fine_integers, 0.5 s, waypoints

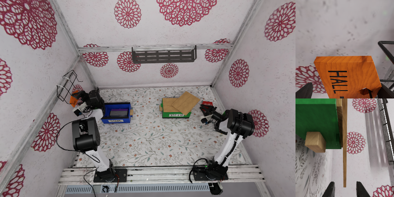R 434 -357 98, 73 68 0, 1 0 100, 30. L 420 548 251, 25 97 -3, 5 1 100, 90. Camera -115 52 888, 64 1 -77, -2 -100 -3
43399,-35687,9812,7671,17380,17367,3047,41950,54844,25100,3109,21278,20852,8983

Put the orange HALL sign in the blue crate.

43402,-35702,9805,7689,17378,17360,3034,42537,55623,26033,2689,20709,20789,9038
